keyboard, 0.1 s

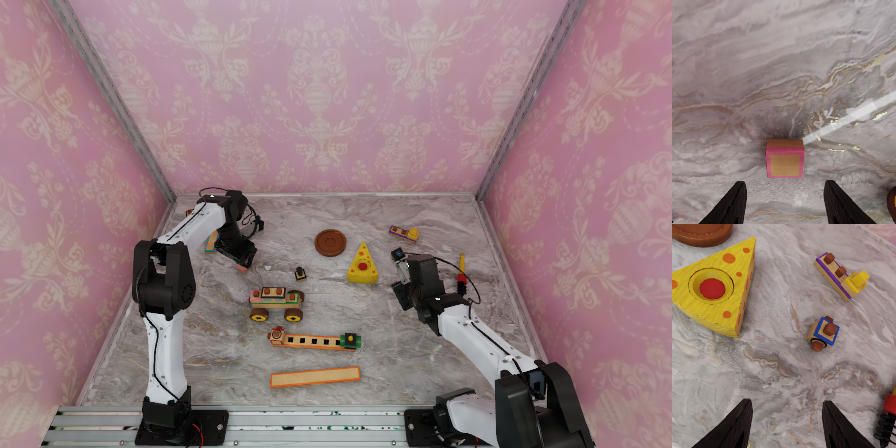R 188 777 439, -4 73 68, 89 -28 36, 53. L -302 826 547, 0 100 0, 84 0 -54, 56. Camera 872, -1 77 64, 100 1 0

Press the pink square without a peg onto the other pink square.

R> d6 f6 w7 i2 e2 j2
